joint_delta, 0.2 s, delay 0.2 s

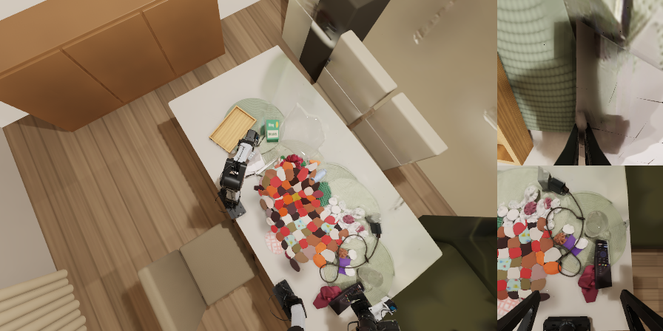R joints -13 76 96 -83 -5 -12, 277 -358 316, 46 -1 -89, 1 -100 1, 95. L joints 42 101 56 -41 -6 21, 213 527 20, -2 13 -99, 35 -93 -13, 9. Camera 54 216 1313, 10 18 -98, 86 -51 0

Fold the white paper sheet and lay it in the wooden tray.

L406471448582277401491
